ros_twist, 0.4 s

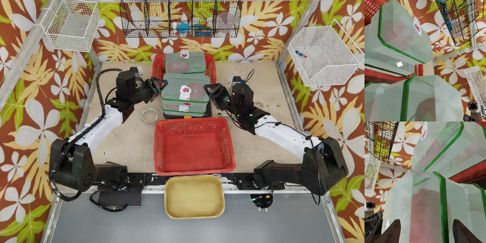R 334 -80 230, 75 59 -30, 1 -46 -89, 59. L 353 118 242, 64 -69 -34, -9 -50 86, 56. Camera -185 27 887, 49 1 -87, 0 -100 -1

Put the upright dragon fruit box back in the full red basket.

right_twist: {linear: {x: 0.002, y: -0.002, z: 0.000}, angular: {x: -0.01, y: -0.01, z: -0.01}}
right_gripper: {position: 0.044}
left_twist: {linear: {x: 0.001, y: 0.001, z: -0.001}, angular: {x: 0.01, y: -0.01, z: 0.00}}
left_gripper: {position: 0.040}
